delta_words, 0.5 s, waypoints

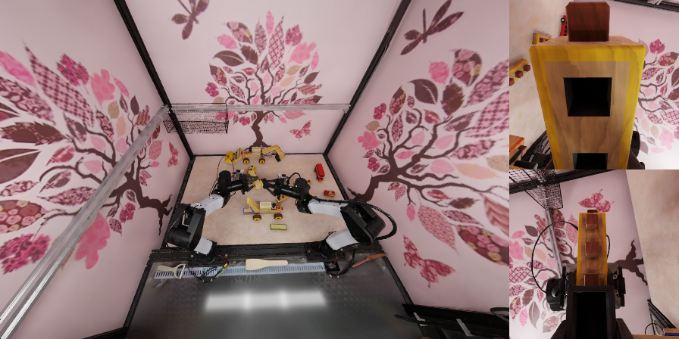R 68 655 442, -93 3 36, -4 98 -20, 31. L 10 658 466, 93 12 35, 5 -98 20, 31. Camera 871, 0 77 64, 100 0 0

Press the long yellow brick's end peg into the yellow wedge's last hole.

R right 14 up 11 near 6 tipaway 2 ccw 1 tipleft 1 open 11 L down 2 tipaway 0 close 31
